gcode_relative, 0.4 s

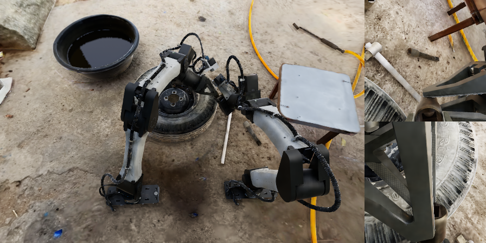R 335 -133 167, 63 40 -66, 62 -77 13, 19. L 354 -106 183, -25 -82 -52, -67 -24 70, 22. Camera -181 39 879, 50 -2 -86, -5 -100 -1

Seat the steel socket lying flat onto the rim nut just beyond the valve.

T1 G91 G1 X0.4 Y-0.1 Z0.2 A0.0 B0.0 C0.0 S33.5
T2 G91 G1 X-0.4 Y-0.3 Z-0.6 A-0.1 B0.1 C-0.1 S0.0
